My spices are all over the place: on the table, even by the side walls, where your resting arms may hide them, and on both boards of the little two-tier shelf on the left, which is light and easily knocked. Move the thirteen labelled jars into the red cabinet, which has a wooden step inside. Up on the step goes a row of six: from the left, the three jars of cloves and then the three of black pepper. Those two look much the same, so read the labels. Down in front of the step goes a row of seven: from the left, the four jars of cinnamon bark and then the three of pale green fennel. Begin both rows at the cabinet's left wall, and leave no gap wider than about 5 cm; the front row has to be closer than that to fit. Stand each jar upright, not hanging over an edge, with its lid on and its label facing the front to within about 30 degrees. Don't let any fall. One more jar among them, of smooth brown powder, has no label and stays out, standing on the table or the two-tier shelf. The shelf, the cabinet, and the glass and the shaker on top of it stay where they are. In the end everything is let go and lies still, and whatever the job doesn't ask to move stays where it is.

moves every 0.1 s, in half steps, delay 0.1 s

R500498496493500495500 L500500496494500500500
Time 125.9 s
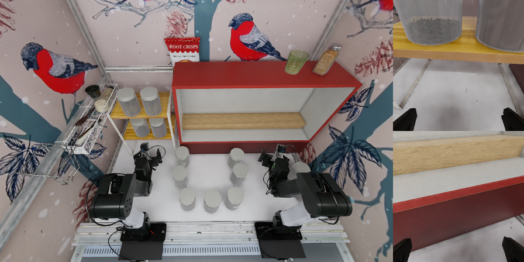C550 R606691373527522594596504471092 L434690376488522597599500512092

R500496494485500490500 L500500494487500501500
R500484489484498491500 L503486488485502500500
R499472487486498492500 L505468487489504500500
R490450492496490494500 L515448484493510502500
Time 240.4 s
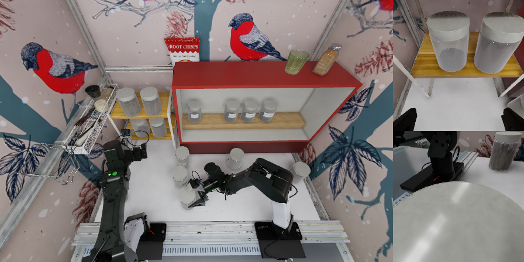C550 R486702312413529461460504592081 L427657362499544590600500501092

R499470497502494505500
R499468497503494508500
R496464499503494508500
R496464499503496508500
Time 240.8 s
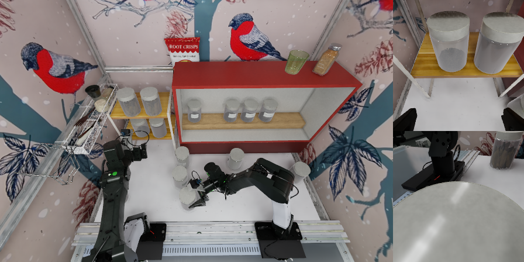C550 R487702312414530460460505591081 L427657362499544590600500501092

R496470499503496508500
R498482499502496505500
hold
hold
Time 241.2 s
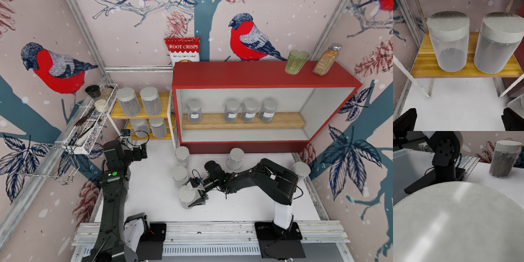C550 R486698312413528459458502591081 L427657362499544590600500501092

hold
hold
R499504502
hold
hold
hold
hold
R500504500
R500504500
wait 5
R506488517500518500500
R513470533499536502500
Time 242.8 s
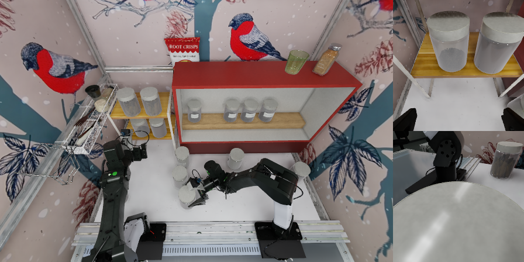C550 R486698312413528458457502590081 L427657362499544590600500501092

R525466545499550502500
R531458551502558505500
R530460559505564509500
R529468561503566508500
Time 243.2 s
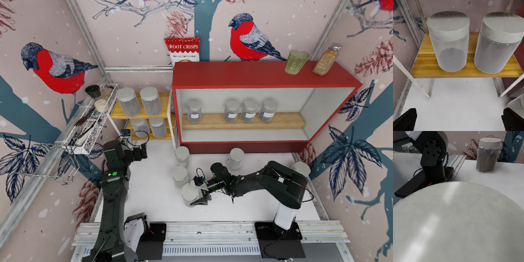C550 R491696316407530479479504598081 L427657362499544590600500501092

R531474564503566508500
R530474566503566508500
R531470568505566509500
R534470567507566509500
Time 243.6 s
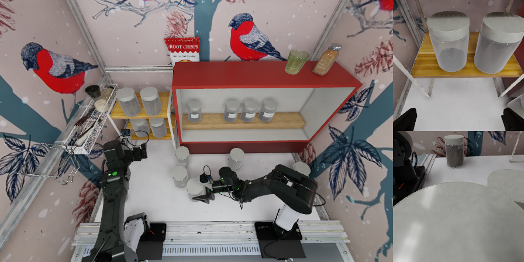C550 R496697322405532503505504600081 L427657362499544590600500501092

R534470565506566511500
R537472564506566511500
R536472566506568511500
R538470567506568511500
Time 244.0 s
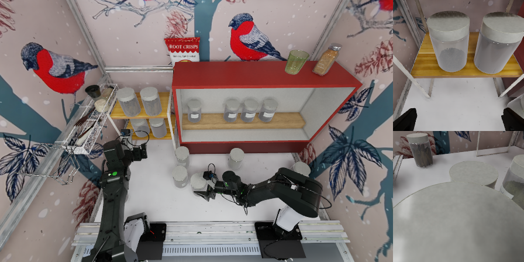C550 R500697330410533530532502595081 L427657362499544590600500501092

R531466573507568514500
R525464577507568514500
R529472574506568511500
R530482570505568509500
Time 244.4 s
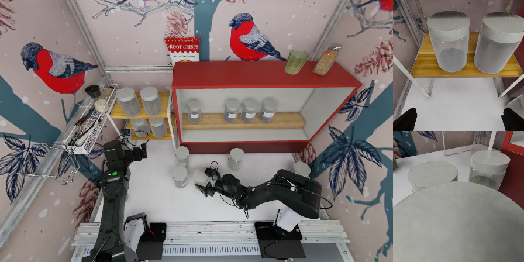C550 R504696339424532557560499580081 L427657362499544590600500501092

R536494566502568505500
R540500563503568503500
R541500559503568503500
R542500557503568503500
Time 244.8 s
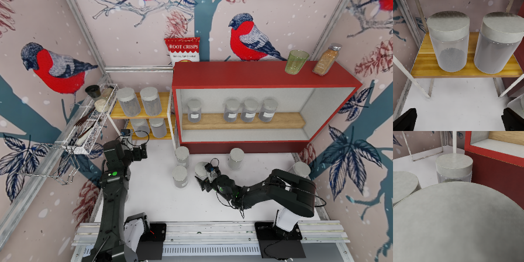C550 R507697347443531576580498561081 L427657362499544590600500501092

R541502553503566503500
R540504550503564503500
R538506545506562502500
R535508542506558502500
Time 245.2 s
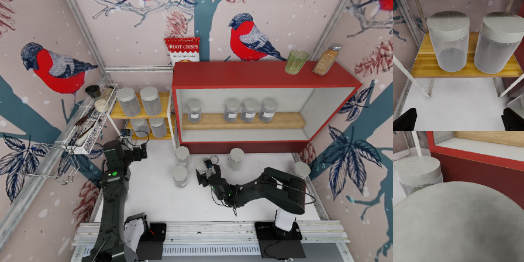C550 R509697354462531587591497540081 L427657362499544590600500501092

R530514533506552502500
R528518526506544502500
R526518517506534502500
R522516509506524502500
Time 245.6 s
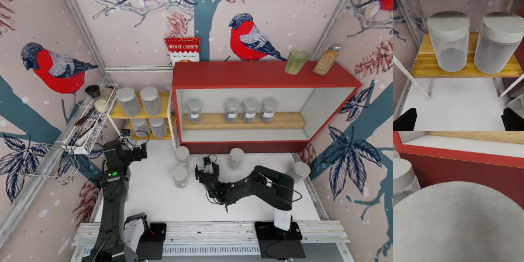C550 R511701359482530594598496520081 L427657362499544590600500501092

R516510504505516504500
R510508502505512504500
R506506502506508507500
R504504501505508509500
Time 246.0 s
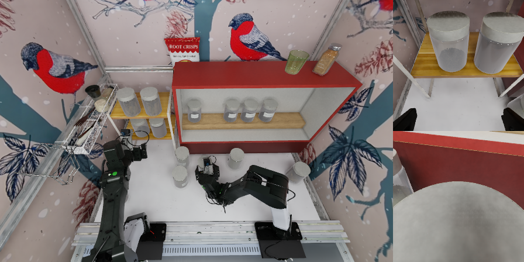C550 R512704360484531594598495518081 L427657362499544590600500501092

R504502501505508509500
R504502500504506506500
R506502500505506504500
R507500498504506501500
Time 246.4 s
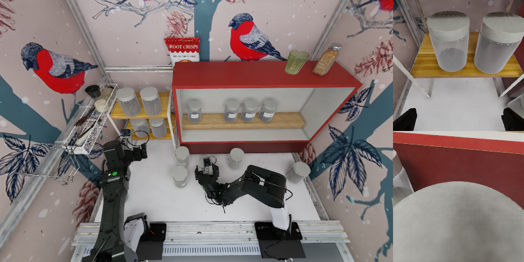C550 R511704360484529594598497518081 L427657362499544590600500501092

R507500498504506501500
R509500499504506501500
R509502499504506501500
R509500499502506501500
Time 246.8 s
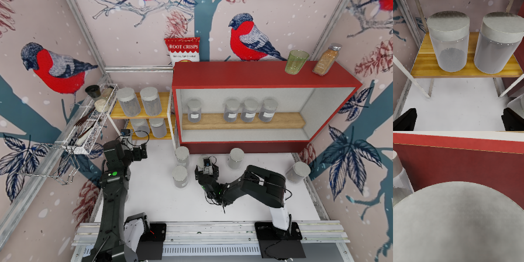C550 R511705360484529594598498517081 L427657362499544590600500501092

R507500498502506501500
R507500498
R505502498
R504502500
